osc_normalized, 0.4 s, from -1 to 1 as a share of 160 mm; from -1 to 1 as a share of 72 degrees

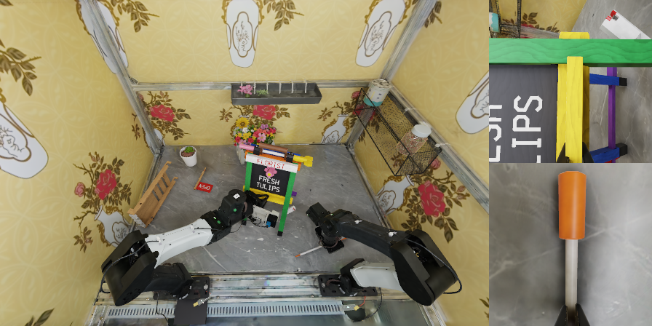R 155 -278 19, 8 -26 -96, -95 -32 1, 7. L 264 -12 209, 59 -74 -32, -37 11 -92, 10. Camera -140 64 889, 65 0 -76, -1 -100 -1

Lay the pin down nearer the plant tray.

[0.002, 0.001, 0.193, 0.001, -0.001, 0.000, 1.00, 0.000, 0.000, 0.000, 0.000, 0.000, 0.000, 1.00]
